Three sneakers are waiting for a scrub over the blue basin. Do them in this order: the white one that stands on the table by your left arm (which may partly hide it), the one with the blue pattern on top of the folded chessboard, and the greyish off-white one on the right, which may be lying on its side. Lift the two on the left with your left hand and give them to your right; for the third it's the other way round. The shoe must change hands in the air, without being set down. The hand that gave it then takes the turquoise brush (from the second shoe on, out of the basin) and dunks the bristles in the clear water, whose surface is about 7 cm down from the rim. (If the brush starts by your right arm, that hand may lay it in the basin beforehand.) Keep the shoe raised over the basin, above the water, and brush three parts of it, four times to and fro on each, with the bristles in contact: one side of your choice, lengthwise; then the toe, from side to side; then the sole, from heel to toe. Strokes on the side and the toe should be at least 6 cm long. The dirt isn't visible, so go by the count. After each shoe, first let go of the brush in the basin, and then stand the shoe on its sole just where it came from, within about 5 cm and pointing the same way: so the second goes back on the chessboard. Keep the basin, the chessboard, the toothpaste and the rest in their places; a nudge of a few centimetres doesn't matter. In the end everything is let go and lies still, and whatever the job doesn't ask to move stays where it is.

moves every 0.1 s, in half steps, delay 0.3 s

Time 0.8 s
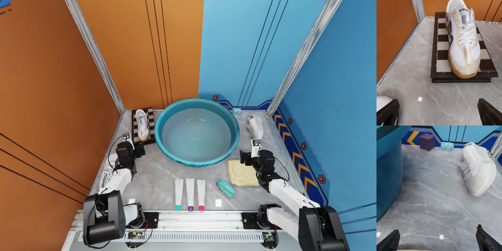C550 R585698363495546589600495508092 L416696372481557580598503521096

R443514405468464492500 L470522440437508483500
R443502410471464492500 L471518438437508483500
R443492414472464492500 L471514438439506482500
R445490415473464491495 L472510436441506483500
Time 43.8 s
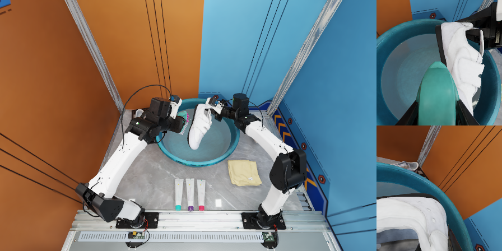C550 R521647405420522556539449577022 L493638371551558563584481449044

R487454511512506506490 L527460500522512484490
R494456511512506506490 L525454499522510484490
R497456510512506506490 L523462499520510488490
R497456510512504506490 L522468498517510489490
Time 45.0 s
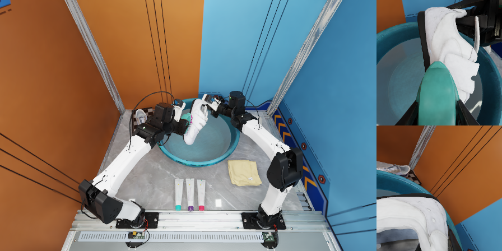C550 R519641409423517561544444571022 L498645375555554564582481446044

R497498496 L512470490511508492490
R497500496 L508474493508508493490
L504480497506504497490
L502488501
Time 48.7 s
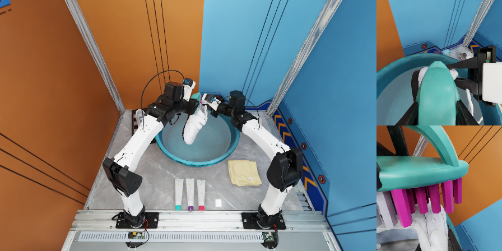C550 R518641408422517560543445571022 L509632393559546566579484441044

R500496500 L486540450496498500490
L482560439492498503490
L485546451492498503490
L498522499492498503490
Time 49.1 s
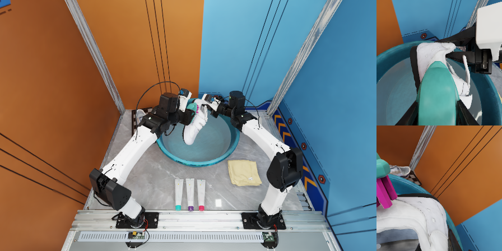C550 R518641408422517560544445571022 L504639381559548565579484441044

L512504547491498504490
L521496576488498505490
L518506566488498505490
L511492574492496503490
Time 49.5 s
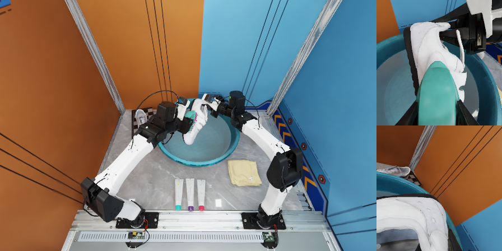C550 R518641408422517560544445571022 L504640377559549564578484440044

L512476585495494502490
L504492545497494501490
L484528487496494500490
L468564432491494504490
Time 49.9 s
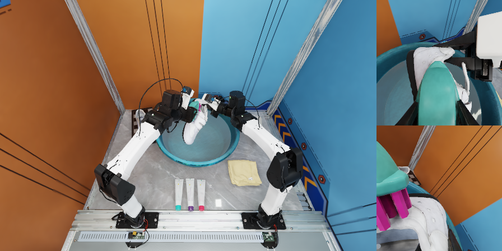C550 R518641408422517561544445571022 L508632390559547565579484440044

L470540437495494502490
R500494500 L477536445496496500490
R502496501 L484538449498498499490
L482556439494498503490
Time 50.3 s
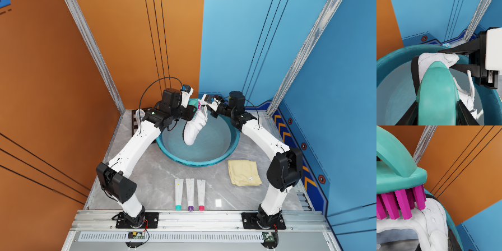C550 R518641408422517560543445571022 L505637385558549565579484441044

L485542451495498502490
L500520500492498503490
L511502548492498503490
L522494579489498503490
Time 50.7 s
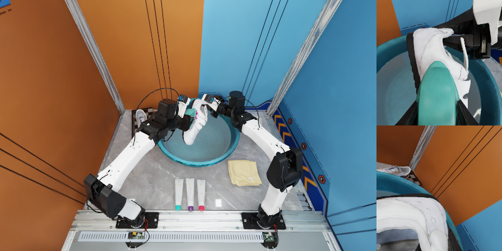C550 R518641408422517560543445571022 L503642376559549564578484440044

L517504567488498505490
L513492574491496504490
L513474583495494502490
L502492544498494499490
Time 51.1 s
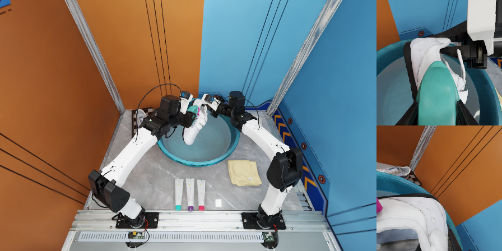C550 R518641408422517561544445571022 L507637385559548564578484440044

L482530486496494500490
L467564433490494502490
R500496500 L471538438496494500490
R499492502 L477534445497496501490
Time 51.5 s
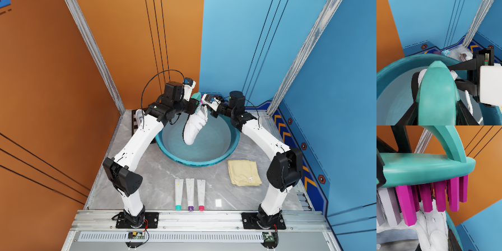C550 R518641408422517560543445572022 L509633393559546566579484441044

R500496500 L484536449497498501490
L482554439495498502490
L485542451495498502490
L498522499492498503490
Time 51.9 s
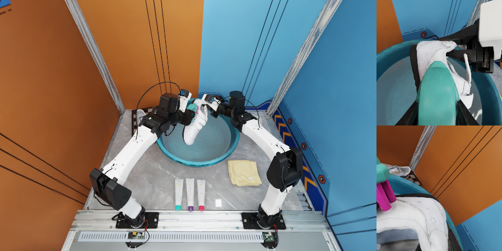C550 R518641408422517560543445571022 L504639381559549565579484441044

L513502549492498503490
L522494579489498503490
L518504566488498505490
L513496574488496505490
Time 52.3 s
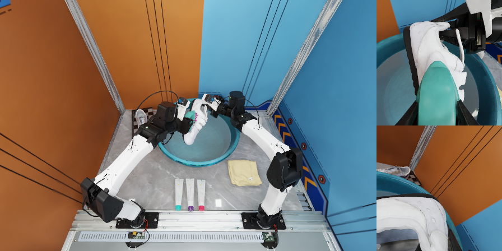C550 R518641408422517560543445571022 L504640377559549564578484440044

L516480587491496504490
L503466564494496503490
L481474524492496503490
L473504486486498506490
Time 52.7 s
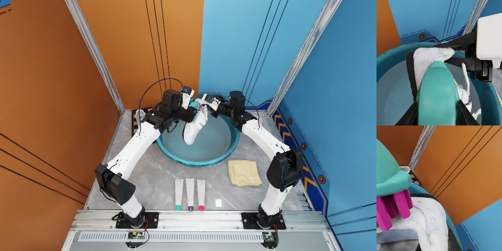C550 R519641408422517561544445571022 L509632391559547565579484440044

L481512485488500505490
L487518491491500504490
L489520494491498504490
L490516497492498503490
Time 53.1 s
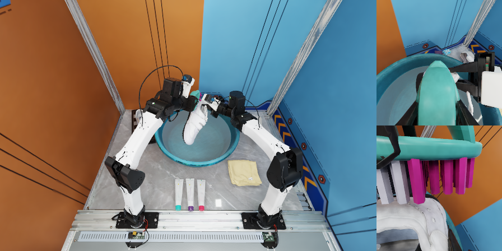C550 R519641408422517561544445571022 L508627394559547566579484441044

L490516497492498503490
L491512500495498502490
L494506499
L498504499
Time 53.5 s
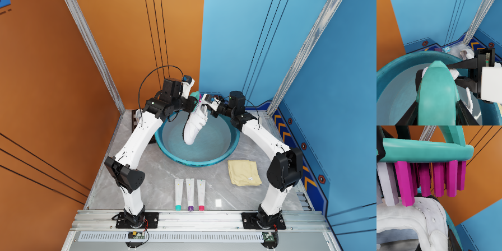C550 R519641408422517561544445571022 L507628394558549565579483441044

hold
hold
hold
R502500501 L496492495
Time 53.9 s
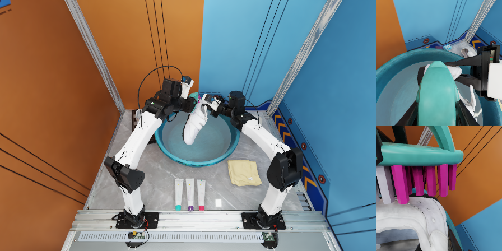C550 R518641408422517560544445571022 L506629394557551564580483442044

L489482490
R513502509495506506490 L477470470505494494490
R525504517490512511490 L468456454514490487490
R541506526486520518490 L460456439520484479490
R551512533482524522490 L458446438530480473490
R565522540476532524490 L463448445537476467490
R573530547473536526490 L468456452539472464490
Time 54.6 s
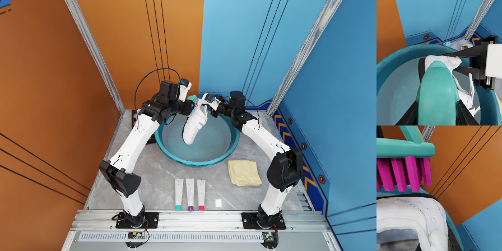C550 R519640408422515561546449572022 L502629386557551565581481444044

R571534546469538529490 L476466456540470462490
R570534543468538531490 L477468457541470460490
R568530538466538534490 L476470460544466458490
R566526534465538536490 L473472461546464454490
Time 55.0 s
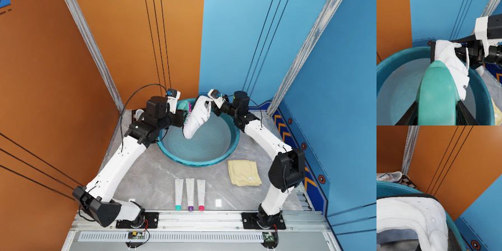C550 R527641413429513569561463570022 L495629374555535576584477450044

R561522525465536538490 L475478467547464452490
R559518517464536540490 L474480471546462450490
R550516503464532540490 L481484488545462451490
R540516496465528536490 L487484500542466454490
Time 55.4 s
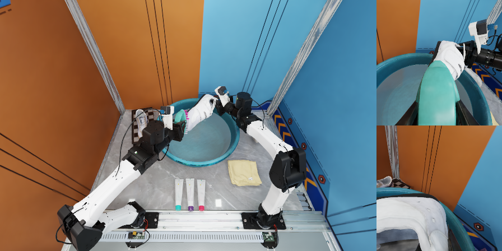C550 R534643416438514577575484564022 L493633364550514586585472455044

R533520492466522530490 L485480508537470458490
R528526499474518520490 L489474517528476467490
R523536503478514511490 L493470517520484474490
R520542508482512504490 L498470517514488482490
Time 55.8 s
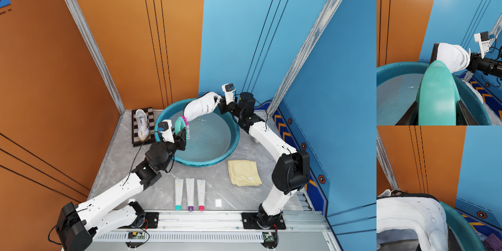C550 R537640415444512582583506556022 L494638363539492592585466461044

R519544507484510501490 L502482517511492488490
R519542507488510498490 L507492517506494492490
R517540507489508499490 L509494518505496494490
R515534506490508497490 L509494514505498496490
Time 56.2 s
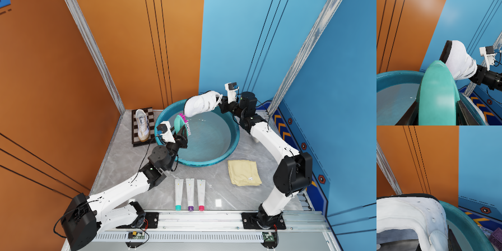C550 R538640414444513582583514554022 L493635365533483593584461463044

R512520506494506499490 L507490513505498496490
R509506505 L503490511505498496490
R503502504 L502488510503496495490
L503488508503496495490
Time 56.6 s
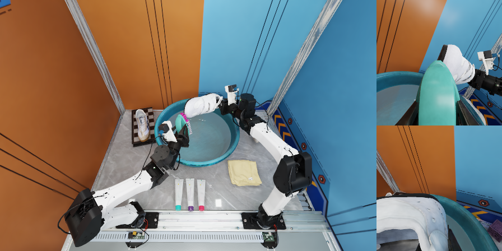C550 R540644414448518583585516550022 L495636367532482593584461463044

L501488507
L501488507
L502486505
L502488505
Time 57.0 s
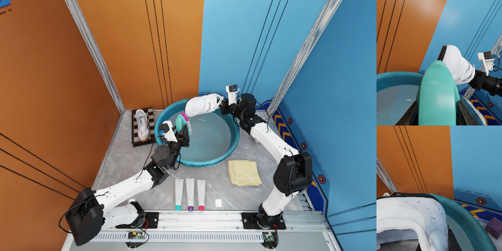C550 R541644415449518584586516549022 L495636367532482593584461463044

L501490503
L500494500
hold
hold
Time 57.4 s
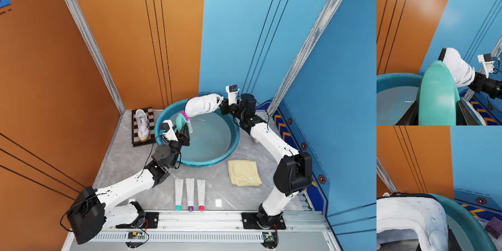C550 R541645414449518584586516549022 L495635368531480593584460464044

hold
hold
hold
hold
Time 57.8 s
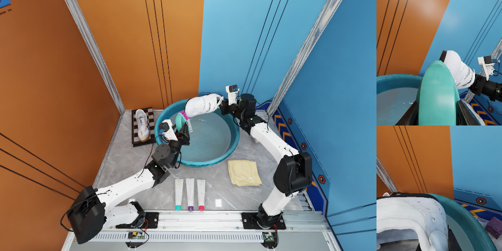C550 R541645415449518584586516549022 L495635368530480593584460464044

hold
hold
hold
L514506516495502502490
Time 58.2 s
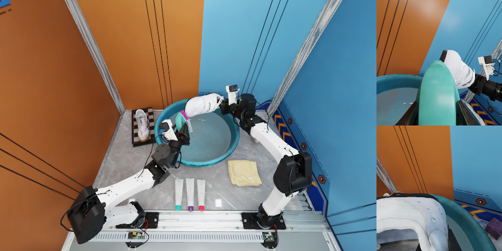C550 R541644415449518584586516549022 L495634368530480593584460464044

L528510533487502503490
L533496544487504504490
L530486547486504506490
R496502498 L519468541487504507490
R491502495 L515458537489504508490
R486502493502492496490 L511452531490506511490
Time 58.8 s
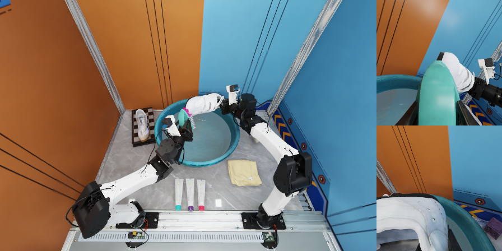C550 R543644415451518585587517547022 L499631373530482594584457465044

R486504493502492496490 L508452524490506511490
R488504494501494498490 L503452520495504506490
R491502495 L500450518499500502490
R496500498 L497504501502500501490
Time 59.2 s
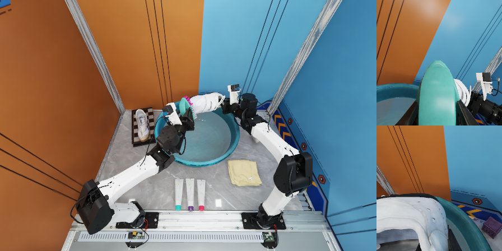C550 R543644415450517585587516547022 L499617378529482594583457466044

L496554487503498499490
L494576481
R503496504 L493590478
R501494503 L495588475
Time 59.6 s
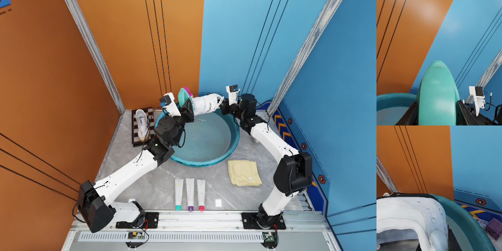C550 R541645415448518584586514550022 L498611378528478593582455465044

R501494503 L496578478
R501494503 L499582475495502506490
R502494501 L502584474493504510490
R502494501 L502582474491504513490
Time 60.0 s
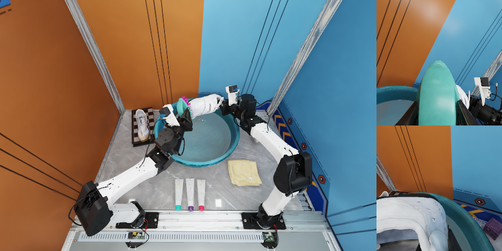C550 R541645415448518584586514550022 L497623375527478594582455466044

R503494504 L512542502489506512490
R504492502 L521504529488506514490
R504492502 L524476540488506514490
R500494500 L526464541488508514490
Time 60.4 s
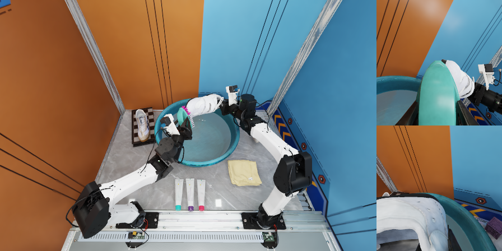C550 R541645415448518584586516549022 L497632372528481594583455466044

R493496496504496493490 L518458530489508512490
R489496494505494491490 L513454523489508512490
R489498494504494493490 L507448517496506507490
R493498496 L502448517501502503490
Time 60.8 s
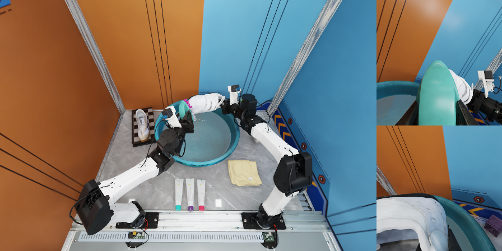C550 R543645416451518585587519546022 L499621377528482594583456467044

L499504502502500501490
R505502503 L496556487502498501490
R507502504 L496576482502498501490
R507500504495504504490 L495594479
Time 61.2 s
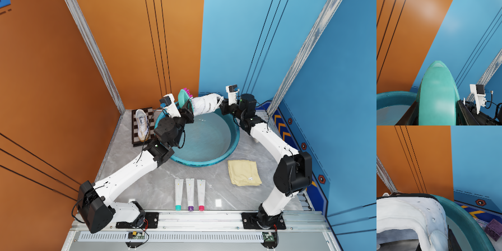C550 R540644415448517584585514550022 L498609379528479594583455465044

R505496503496504507490 L497590476
R505494503498502508490 L498582478
R505492503499502506490 L501584476494502508490
R504494502 L502586474491504513490
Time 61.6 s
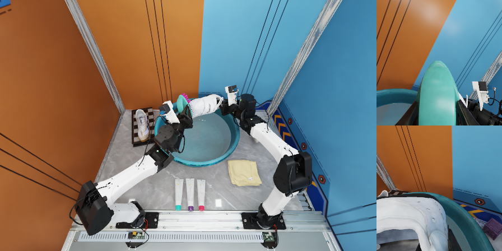C550 R541645415449519584586513550022 L497620376526477594582454466044

R504494502 L502584474490506515490
R504496502 L512548504487506516490
R504496502 L523510530487506516490
R504496502 L526478541487506516490
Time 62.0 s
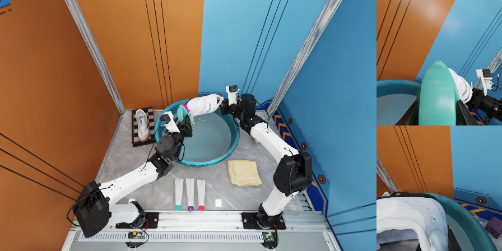C550 R541645415448519584586516549022 L496630372528480594582455466044

L528466542488508514490
R488506496504494493490 L518458530489508512490
R484508492502492492490 L513454523489508512490
R486510493502494492490 L510452521493506510490
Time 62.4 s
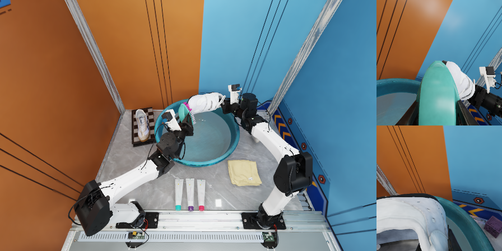C550 R543643416451517586587519546022 L498624376528482594583456467044

R489510494500496496490 L508452524496504507490
R498510499 L504480513495504506490
R504510502 L502504501494504508490
R505510503 L499520493494504508490
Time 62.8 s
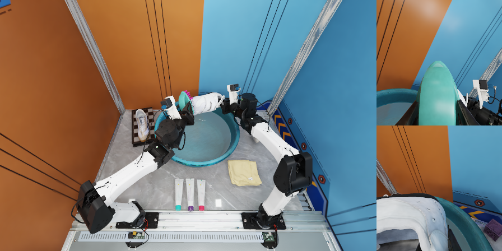C550 R541643415448517584586515550022 L498610379528481594583456466044

R505510503 L495518488495504506490
R505510503495504502490 L493514483495502504490
R507510504495504502490 L492514480
R511510506495506502490 L490514479
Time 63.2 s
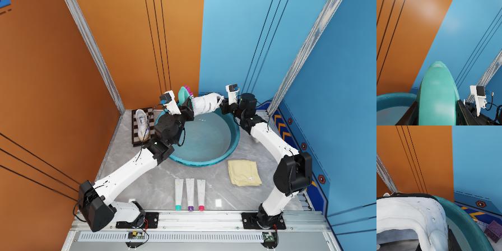C550 R540643415447517583585514551022 L498608379529481594583456466044

R512508504495506502490 L490518484
R512508504496506500490 L494520490
R512508504497506501490 L497522494495500504490
R512508504 L498524495495502504490
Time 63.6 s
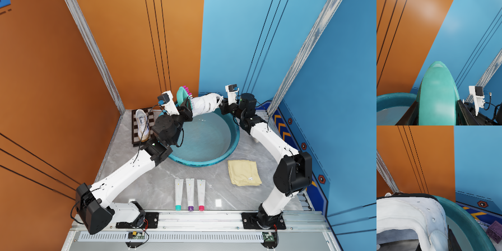C550 R540643414447517583585515551022 L497607377529481594583456466044

R507508504 L500524496495502504490
R504504502 L498522495495500504490
L498514495
L499508497
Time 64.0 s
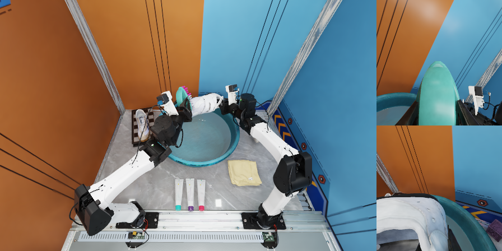C550 R540644415448517584585516550022 L496608377529481594583456466044

hold
hold
hold
hold
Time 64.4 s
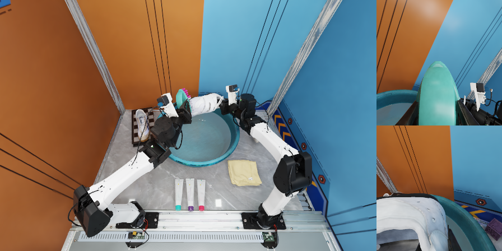C550 R540644415449517584586516549022 L496609377529483594584457466044

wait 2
L506500510505496498490
L512500520511492497490
L511528510513492496490
L507560499511494497490
L499560493508494497490
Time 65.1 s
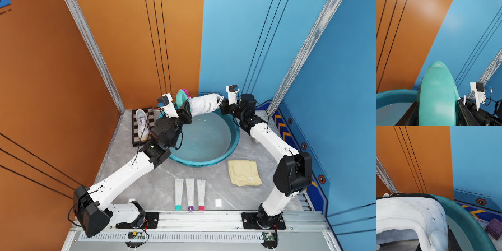C550 R541644415449518584586516549022 L496609377528482594584457466044

L492548485509496496490
R496494498 L491544478510496494490
R496494498 L491538478509498496490
R496494498 L496544478504500500490
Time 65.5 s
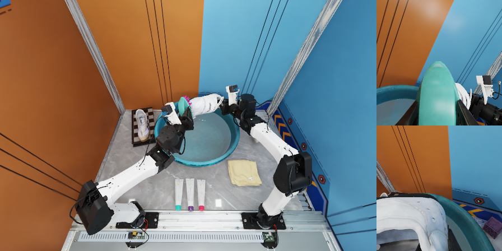C550 R542645415450518585587515548022 L498621377526481595584457468044

R496492498 L497548476501502503490
R496492498 L499544479500502504490
R498492499 L510510507496504507490
R498494499 L522476536495504509490
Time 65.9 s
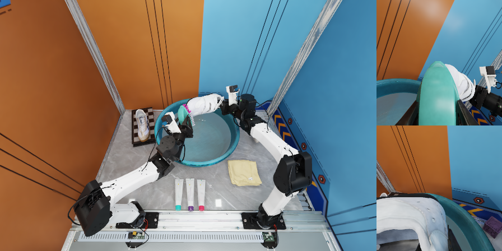C550 R541645415450518585586515548022 L497631373526481594584457468044

R498492499 L525448547495504509490
R496494498 L527436548495506509490
R491494495502494496490 L519434537495506509490
R489496494503494495490 L514432530494506508490
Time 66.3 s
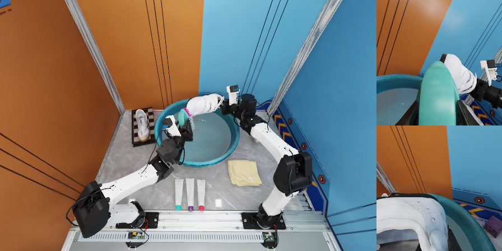C550 R543645415451518585587518547022 L498629374527482595585458468044

R491496495502496496490 L507430526499502502490
R494496499 L501428525504500497490
L496484507506498497490
R507496504 L495536493506498497490
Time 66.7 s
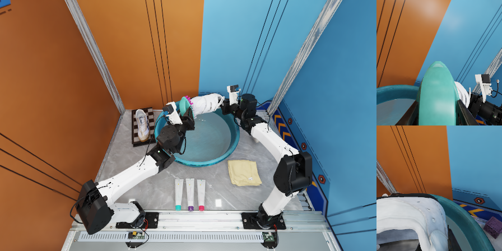C550 R541645415448518584585516549022 L499615377528481594585458467044

R509498505 L494556486505498498490
R507496504 L493568483
R505492503 L497564480
R504492502 L498552483
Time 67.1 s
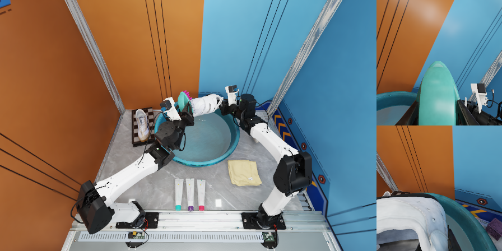C550 R541645414448519583585514550022 L497617377526479594584457467044

R502494501 L498554481502500501490
L502558479497502505490
L501556480496504507490
L512518508494504508490
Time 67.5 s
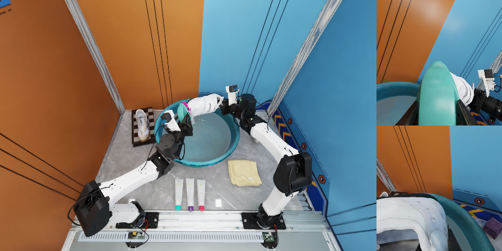C550 R541645415449519584586515549022 L497628374526478594584457467044

L522482536494504508490
L528452546494504508490
L529440549494506508490
R489502494503494495490 L521436538494506508490
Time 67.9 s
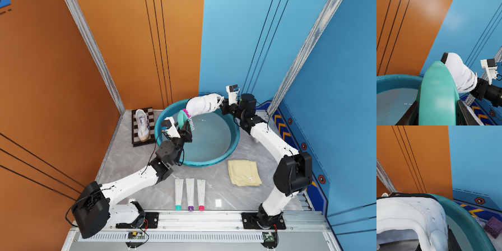C550 R542644415450518585586517547022 L497632372527481594585458467044

R488504494503492495490 L514434530494506508490
R489504494503494495490 L510432528497504505490
R493504496 L509432531499502502490
R500504500 L505458521
